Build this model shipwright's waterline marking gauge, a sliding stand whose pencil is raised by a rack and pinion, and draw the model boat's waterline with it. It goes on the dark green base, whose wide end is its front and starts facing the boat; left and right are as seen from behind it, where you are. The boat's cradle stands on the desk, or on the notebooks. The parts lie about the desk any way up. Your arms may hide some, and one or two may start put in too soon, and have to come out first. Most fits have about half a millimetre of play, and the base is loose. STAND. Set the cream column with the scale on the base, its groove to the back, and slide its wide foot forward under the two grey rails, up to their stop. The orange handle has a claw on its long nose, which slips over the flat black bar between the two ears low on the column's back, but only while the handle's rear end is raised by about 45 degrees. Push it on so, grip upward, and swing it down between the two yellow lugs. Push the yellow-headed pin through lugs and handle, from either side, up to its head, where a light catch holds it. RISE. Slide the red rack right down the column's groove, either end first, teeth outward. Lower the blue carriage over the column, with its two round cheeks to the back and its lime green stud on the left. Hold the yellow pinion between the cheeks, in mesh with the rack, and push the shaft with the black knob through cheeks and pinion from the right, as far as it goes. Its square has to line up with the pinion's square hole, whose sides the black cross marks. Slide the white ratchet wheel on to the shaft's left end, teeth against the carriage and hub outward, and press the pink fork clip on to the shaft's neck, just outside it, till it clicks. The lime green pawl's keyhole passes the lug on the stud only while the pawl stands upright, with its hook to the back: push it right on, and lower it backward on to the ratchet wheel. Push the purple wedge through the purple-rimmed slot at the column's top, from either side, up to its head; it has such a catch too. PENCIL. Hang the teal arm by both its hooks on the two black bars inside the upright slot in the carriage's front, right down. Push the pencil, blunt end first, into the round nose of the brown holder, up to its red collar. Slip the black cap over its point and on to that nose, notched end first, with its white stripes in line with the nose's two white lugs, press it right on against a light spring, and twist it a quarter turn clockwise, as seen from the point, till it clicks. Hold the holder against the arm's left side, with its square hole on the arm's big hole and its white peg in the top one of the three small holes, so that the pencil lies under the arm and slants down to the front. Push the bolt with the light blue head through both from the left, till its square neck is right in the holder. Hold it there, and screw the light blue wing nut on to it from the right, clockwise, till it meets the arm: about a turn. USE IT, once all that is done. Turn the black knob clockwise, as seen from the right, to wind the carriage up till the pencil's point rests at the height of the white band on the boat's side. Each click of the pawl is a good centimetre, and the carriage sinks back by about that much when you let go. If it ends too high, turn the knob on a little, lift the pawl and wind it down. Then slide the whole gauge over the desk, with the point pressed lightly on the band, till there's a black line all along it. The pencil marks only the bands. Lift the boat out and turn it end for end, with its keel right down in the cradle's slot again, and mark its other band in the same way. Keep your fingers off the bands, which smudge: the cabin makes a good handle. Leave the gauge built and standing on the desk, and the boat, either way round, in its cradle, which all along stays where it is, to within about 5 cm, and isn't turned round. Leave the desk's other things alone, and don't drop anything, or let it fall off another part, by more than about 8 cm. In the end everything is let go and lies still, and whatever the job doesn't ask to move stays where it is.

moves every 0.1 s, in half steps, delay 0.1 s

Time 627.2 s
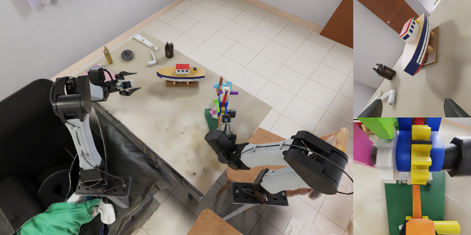C558 R545704358508549587600497493018 L449693418587519546519573434069

R490498503
R492498503
R494498503
R496498501
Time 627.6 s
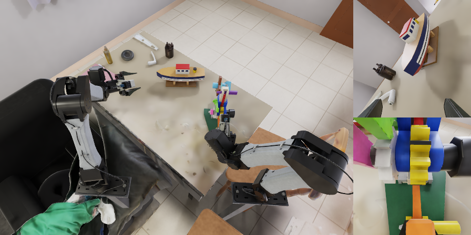C558 R543704358506550587600499494018 L449693418587519546519573434069

hold
hold
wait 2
R502500500502502500526
R502500500502502500526
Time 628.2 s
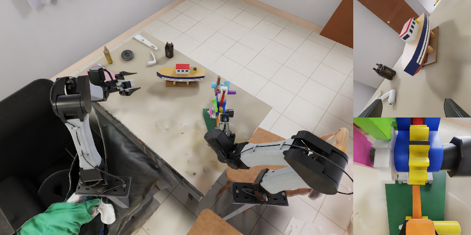C558 R542703358505550587600499495024 L449693418587519546519573434069

R506502499500502500520
R523518493497504494500
R525522491495504493500
R525522491495504491500
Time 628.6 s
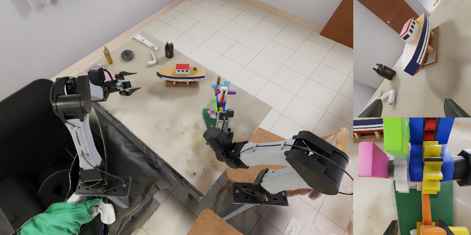C558 R540701359502548588600503497043 L449693418587519546519573434069

R521522491495504493500
R517516494497504495500
R509502479
R503490462497502495500
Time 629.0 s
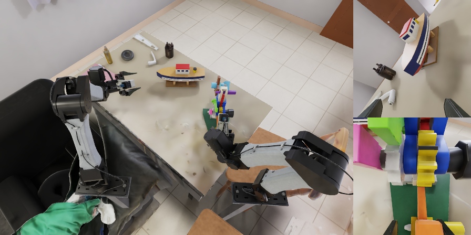C558 R542704357505551586600498496043 L449693418587519546519573434069

R494470457
R481452461509504511500
R453442477512506516500
R427434490514508518500
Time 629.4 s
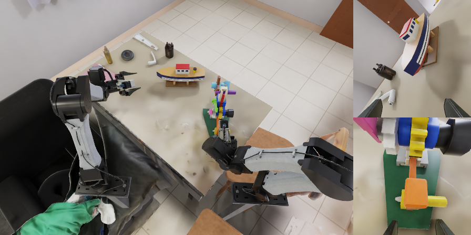C558 R543702348506554584600490499043 L449693418587519546519573434069

R411438504514508518500
R408448511514508516500
R419458515512508514500
R425464530511506512500
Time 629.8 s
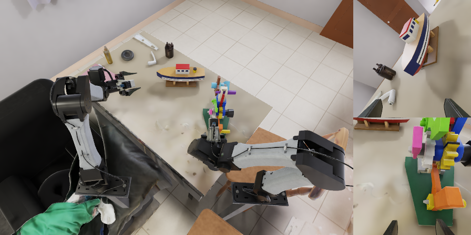C558 R529696348505551586600494497043 L449693418587519546519573434069

R427468544511506512500
R431470549511504508500
R435472558510502503540
R440474566510500501540
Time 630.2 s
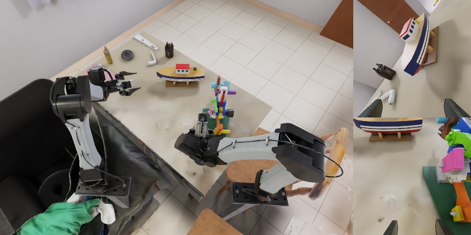C558 R518693355504548588600500496065 L449693418587519546519573434069

R442476567508500499526
R446482571507498495509
R447486575507498495500
R451488574506496497500
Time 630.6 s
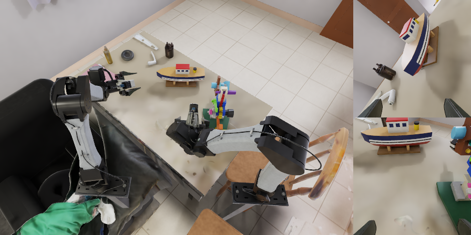C558 R510690366505544590600502494091 L449693418587519546519573434069

R463490578507494495500
R472492585507494495500
R477496590507494495500
R481498564503494494500
